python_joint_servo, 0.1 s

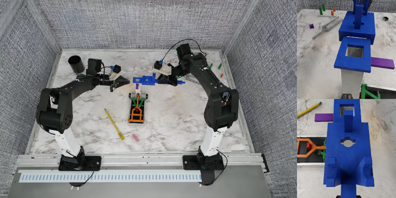R joints 15 108 96 -59 -43 -65, 373 -89 181, 5 71 -70, 100 -6 0, 14. L joints -10 106 67 -9 66 44, 382 76 157, 11 -95 -30, -99 -11 0, 0. Camera -144 -15 923, 48 -2 -87, -1 -100 2
right.servo_j([0.256, 1.892, 1.667, -1.037, -0.754, -1.130])
right.gripper.move(0.014)
left.servo_j([-0.180, 1.852, 1.173, -0.150, 1.144, 0.776])
left.gripper.move(0.000)

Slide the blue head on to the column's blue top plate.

right.servo_j([0.260, 1.889, 1.662, -1.028, -0.751, -1.123])
right.gripper.move(0.012)
